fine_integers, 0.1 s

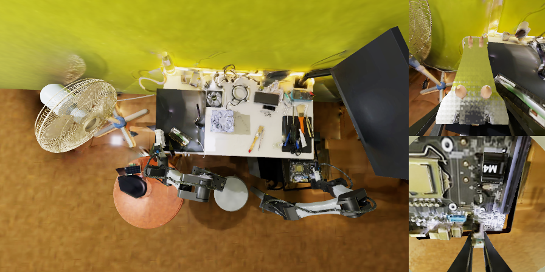R 224 -465 422, 7 4 -100, 41 -91 0, 18. L 91 533 690, 79 46 -40, 51 -86 2, 88. Camera 124 300 1834, 8 3 -100, 37 -93 1
22375,-46469,42169,-30500,-6510,-1208,1756,9085,53342,69024,-23275,-6522,-15373,8783

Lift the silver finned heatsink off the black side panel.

22369,-46464,42165,-30499,-6510,-1204,0,10654,52795,70643,-22878,-5801,-16742,8880
